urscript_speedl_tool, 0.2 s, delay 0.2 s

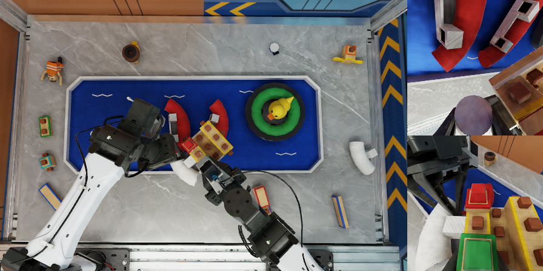R 15 705 -8, -55 54 64, 73 -5 68, 31. L -74 730 12, 50 85 -15, 85 -44 29, 40. Camera 860, 1 100 10, 100 -1 0

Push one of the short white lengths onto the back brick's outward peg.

speedl(in_tool([-0.009, -0.010, -0.001, -0.03, -0.05, 0.00]), a=5) # right
rq_move(255) # right
speedl(in_tool([-0.002, 0.003, 0.007, -0.01, -0.06, -0.06]), a=5) # left
rq_move(255) # left
